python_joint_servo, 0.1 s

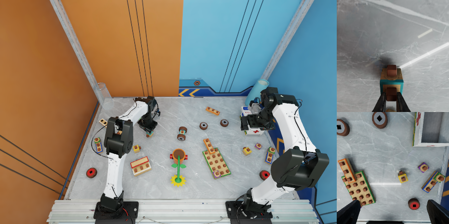R joints -10 94 94 -80 -2 -10, 321 -355 207, 19 0 -98, 1 -100 0, 94. L joints -17 129 107 -70 0 16, 413 184 46, -2 0 -100, -54 -84 1, 16. Camera -135 58 871, 65 1 -76, 0 -100 -1
right.servo_j([-0.177, 1.636, 1.644, -1.397, -0.041, -0.179])
right.gripper.move(0.094)
left.servo_j([-0.291, 2.247, 1.869, -1.213, 0.002, 0.282])
left.gripper.move(0.016)

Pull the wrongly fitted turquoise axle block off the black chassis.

left.servo_j([-0.294, 2.247, 1.879, -1.223, 0.002, 0.277])
left.gripper.move(0.000)
